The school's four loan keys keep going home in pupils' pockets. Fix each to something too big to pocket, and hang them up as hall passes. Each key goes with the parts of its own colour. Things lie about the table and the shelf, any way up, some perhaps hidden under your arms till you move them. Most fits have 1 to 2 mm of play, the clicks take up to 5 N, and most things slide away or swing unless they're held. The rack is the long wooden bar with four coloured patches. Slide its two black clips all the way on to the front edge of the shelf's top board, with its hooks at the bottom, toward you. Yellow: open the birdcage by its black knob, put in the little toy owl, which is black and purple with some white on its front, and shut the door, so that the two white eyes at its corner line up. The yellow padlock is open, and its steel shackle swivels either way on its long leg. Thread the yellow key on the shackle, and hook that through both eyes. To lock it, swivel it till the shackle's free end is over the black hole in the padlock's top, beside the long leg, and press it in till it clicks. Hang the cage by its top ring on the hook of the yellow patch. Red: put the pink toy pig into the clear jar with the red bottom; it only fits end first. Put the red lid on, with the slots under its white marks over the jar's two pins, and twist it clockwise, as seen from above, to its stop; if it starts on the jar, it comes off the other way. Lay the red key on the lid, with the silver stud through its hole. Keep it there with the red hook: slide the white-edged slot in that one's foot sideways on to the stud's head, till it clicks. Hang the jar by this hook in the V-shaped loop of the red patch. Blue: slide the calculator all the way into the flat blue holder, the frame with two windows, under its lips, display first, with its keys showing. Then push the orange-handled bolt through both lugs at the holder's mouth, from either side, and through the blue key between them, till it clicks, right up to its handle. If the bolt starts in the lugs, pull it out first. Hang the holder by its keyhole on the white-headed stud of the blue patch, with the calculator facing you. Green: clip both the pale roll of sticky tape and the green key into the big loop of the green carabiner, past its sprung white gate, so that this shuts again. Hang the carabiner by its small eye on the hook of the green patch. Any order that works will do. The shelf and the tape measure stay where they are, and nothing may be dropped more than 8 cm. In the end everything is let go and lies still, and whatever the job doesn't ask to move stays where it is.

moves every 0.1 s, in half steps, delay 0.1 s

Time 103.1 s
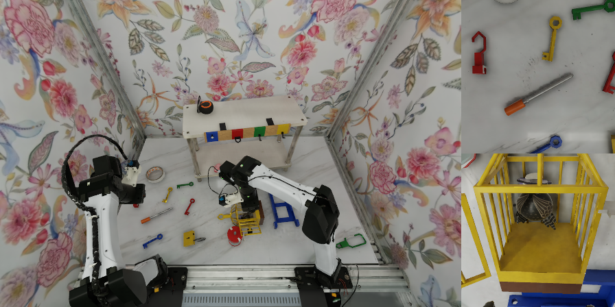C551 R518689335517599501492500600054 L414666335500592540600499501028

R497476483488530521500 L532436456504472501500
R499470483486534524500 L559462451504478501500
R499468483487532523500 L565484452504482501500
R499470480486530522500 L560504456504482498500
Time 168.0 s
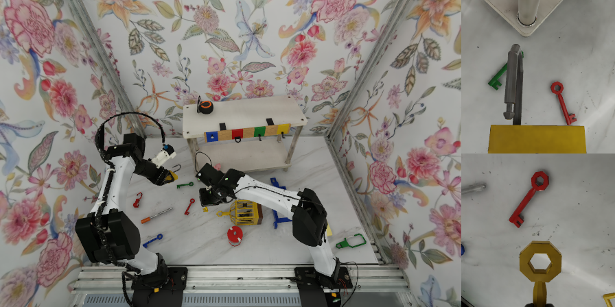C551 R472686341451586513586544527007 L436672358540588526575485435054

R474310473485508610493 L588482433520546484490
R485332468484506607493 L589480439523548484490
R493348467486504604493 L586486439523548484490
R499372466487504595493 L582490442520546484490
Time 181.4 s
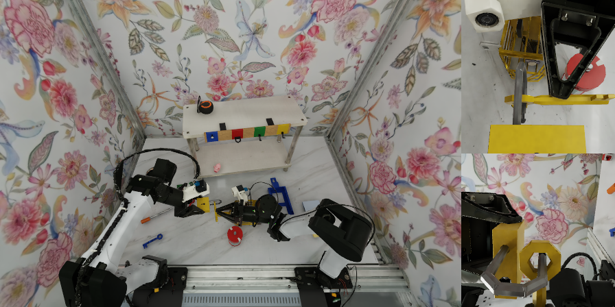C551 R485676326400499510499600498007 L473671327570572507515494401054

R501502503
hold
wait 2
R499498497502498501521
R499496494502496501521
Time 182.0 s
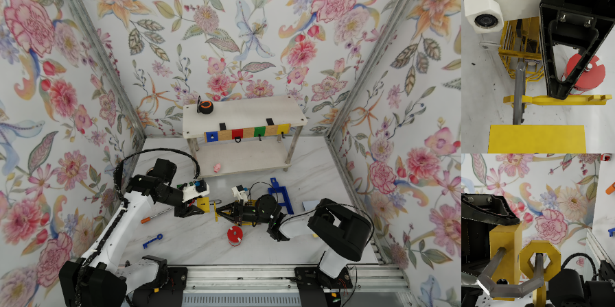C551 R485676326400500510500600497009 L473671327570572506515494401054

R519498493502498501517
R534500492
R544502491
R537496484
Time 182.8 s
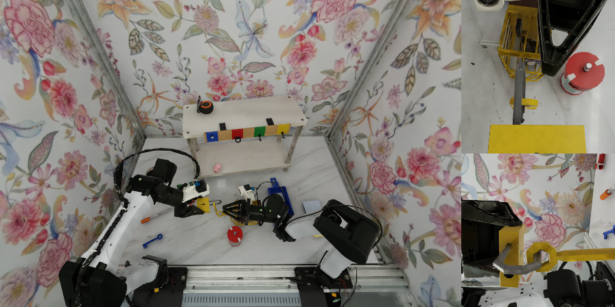C551 R492676328401500513500600497027 L473671327569572506515494401054

R524498478502494501500
R524498478502494501500
R524496478502494501500
R520496480502494501500
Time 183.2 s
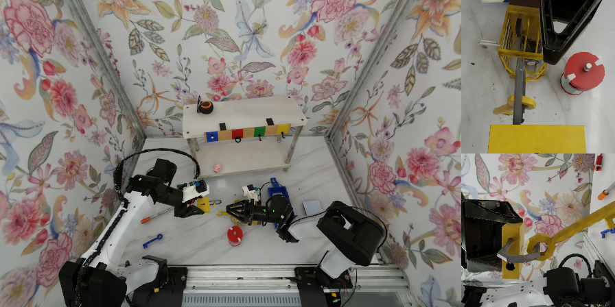C551 R495677328401500514500600497027 L473671327570572506515494401054

R513496480502492501500
R509498479502492501500
R507498478502492501500
R507500478500494500500
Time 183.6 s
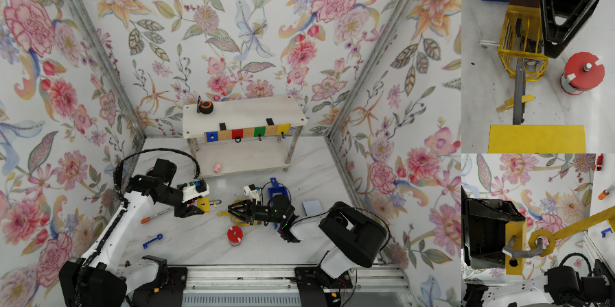C551 R496676328401500514499600497027 L473671327570572506515494401054

R508500481500494500500
R507498483
R502498489
R502500494
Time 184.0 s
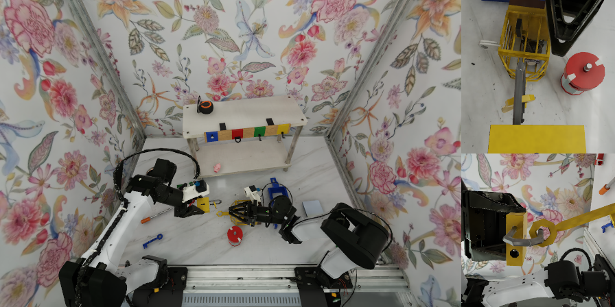C551 R497676326401500512499600498027 L473671327570572506515494401054

hold
hold
hold
hold
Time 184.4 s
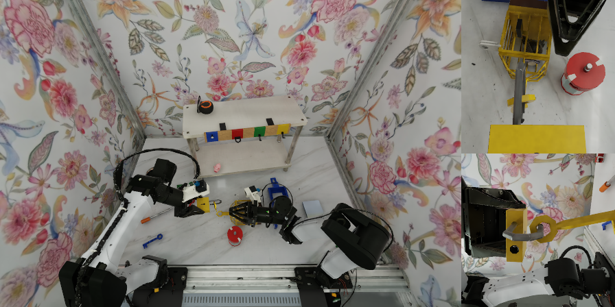C551 R497676326401500511499600497027 L473671327570572507515494401054

hold
hold
hold
hold
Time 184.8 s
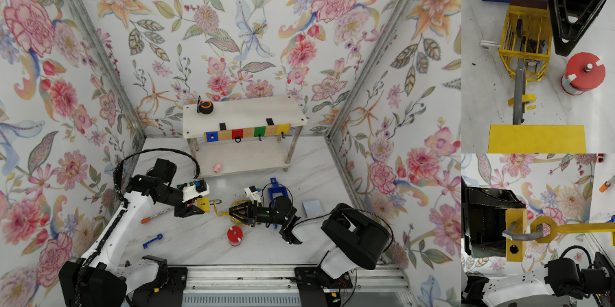C551 R497676326401500511499600497027 L473670327570572507515494401054

hold
hold
hold
hold
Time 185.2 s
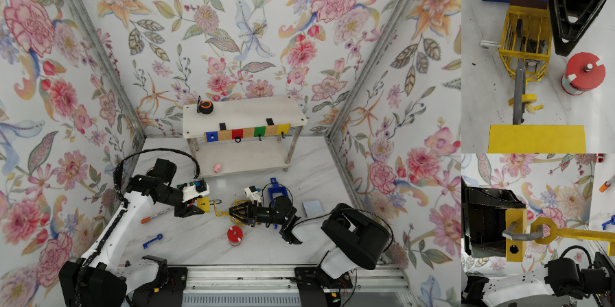C551 R497676326401500511499600497027 L473670327570572507515494401054

hold
hold
hold
hold
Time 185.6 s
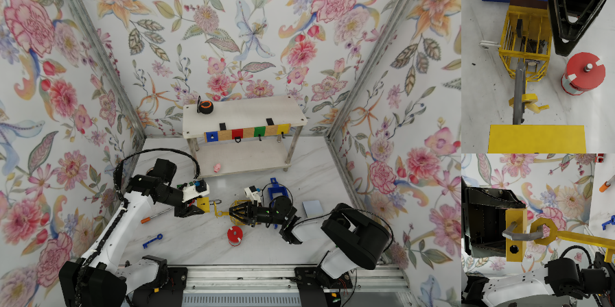C551 R497676326401500511499600497027 L473670327570572507515494401054

hold
hold
hold
hold
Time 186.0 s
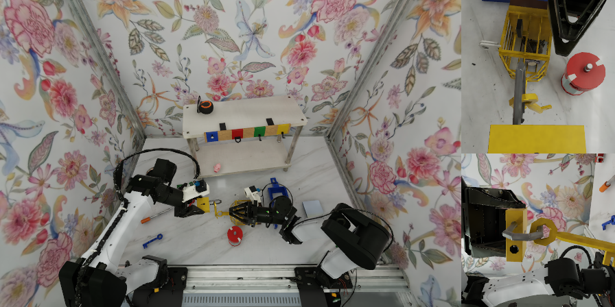C551 R497676326401500511499600497027 L473670327570572507515494401054

hold
hold
hold
hold
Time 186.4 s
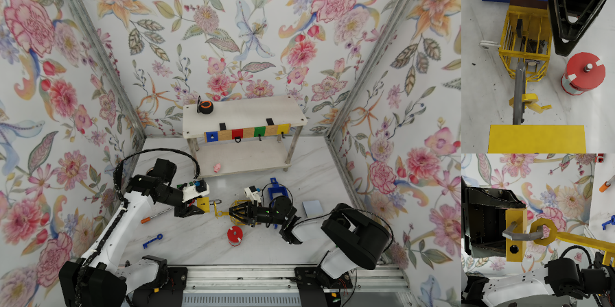C551 R497676326401500511499600497027 L473670327570572507515494401054

hold
hold
hold
hold
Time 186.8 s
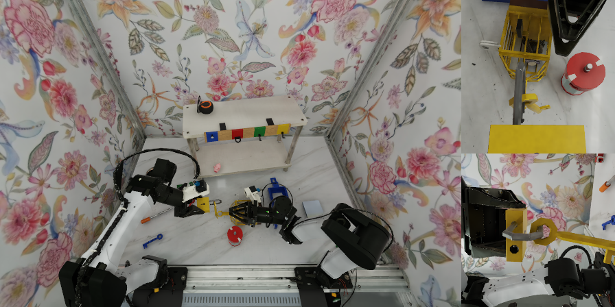C551 R497676326401500511499600497027 L473670327570572507515494401054

R522532496504496472500 L512496537515504503490
R546564492506492444500 L522494575531506504490
R562548498516492436500 L532490600540506505490
R562534500519492438500 L535484614545506504490
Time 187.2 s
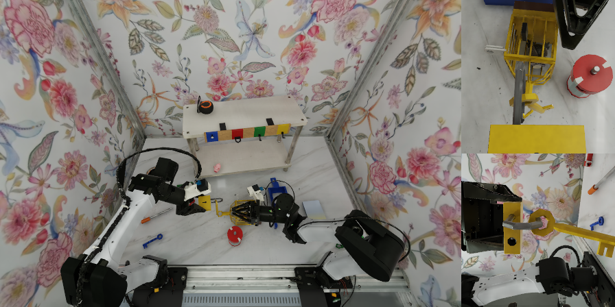C551 R502676326401509512509600503027 L475671331570571508513498401054

R560536499524488439500 L535478607544504503490
R565546495526488436500 L532478596539504502490
R574542508531490434500 L532480581535504502490
R580528520539494437500 L532482574531502501490
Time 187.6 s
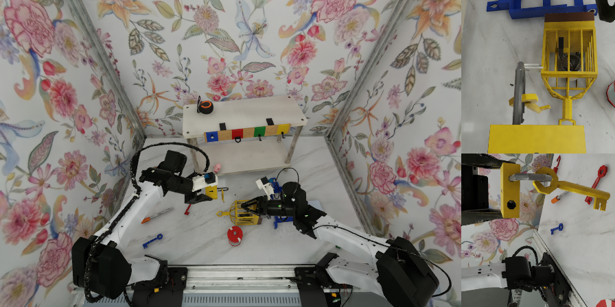C551 R511674330406530517533592520027 L480672343570570515509512401054

R578532528538496443500 L535484571529502500490
R572546521534498446500 L536484569526502501490
R563568513524498449473 L538486566524500499490
R560574511520498451473 L539488564523500498490
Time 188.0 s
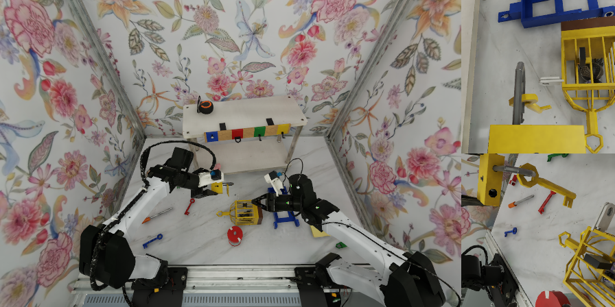C551 R522676335416547526554576537019 L485673349571569518506519402054

R560574511520498456488 L541490558518500498490
R559580508517498456500 L543494555514498497490
R543568500510498466500 L544498549511498495490
R528546494503496478500 L545500544508498496490
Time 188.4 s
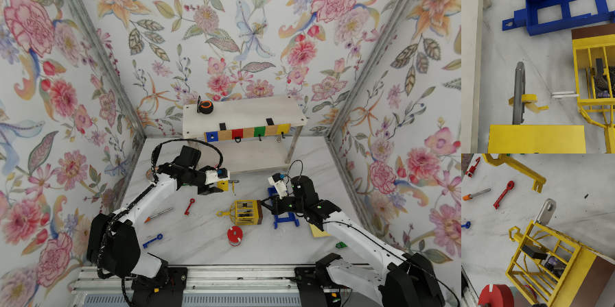C551 R530685338426558534567559544000 L491676353571568518503522403054

R514526493499496487500 L543506536505498496490
R510518492497498491500 L542510530499498497490
R507518490493498493500 L541514522494498498490
R505518489493498493500 L537518517488496499490
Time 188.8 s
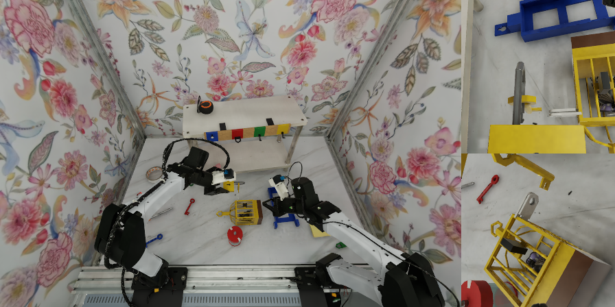C551 R531687338429561535570554547000 L497680354572568513501518402054

R505516489493498496500 L533518515486496500490
R503512492495498497500 L529518514483494501490
R501508496 L527520518478492500490
R499506497 L522526517474492499490
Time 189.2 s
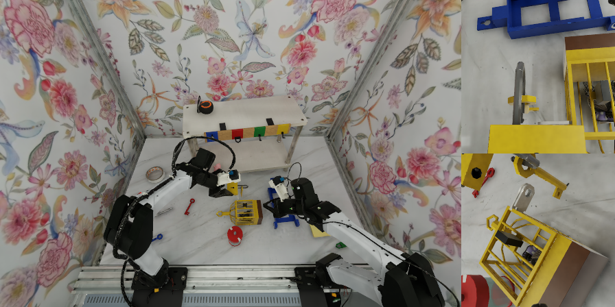C551 R532689337430563534571553547000 L500686354571570507502508400054

R498504499 L519516515479494498490
L515504510488496499490
L511490509
L512482511
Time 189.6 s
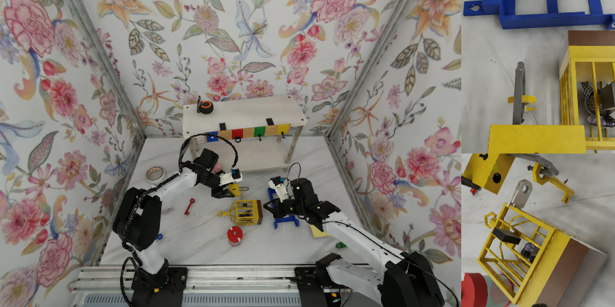C551 R532689337431564533571553546000 L502691354569572502504498400054

L511484512
L511484512
L511488509
L507498504
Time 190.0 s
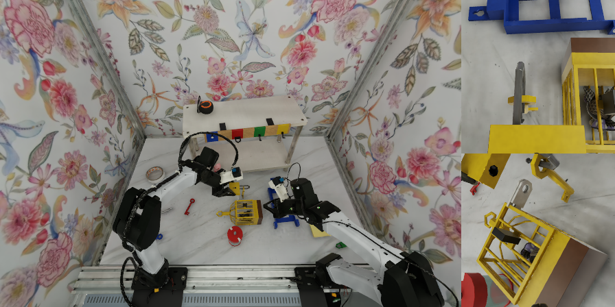C551 R532689337431564533571553546000 L502689355570571503505499400054

L503504499
hold
hold
hold
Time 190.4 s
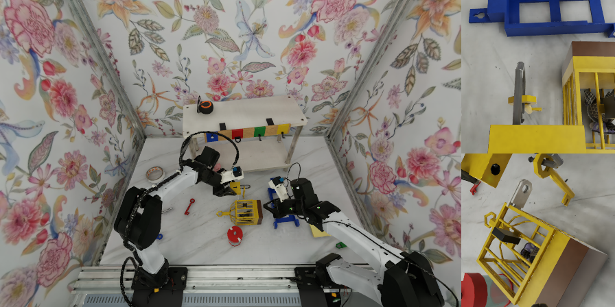C551 R532689337431564533571553546000 L503689355570571502505498400054

hold
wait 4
R486502510502502504500 L501504498501500498490
R475508519504502505500 L503508495504500498490
R471518519 L502516489
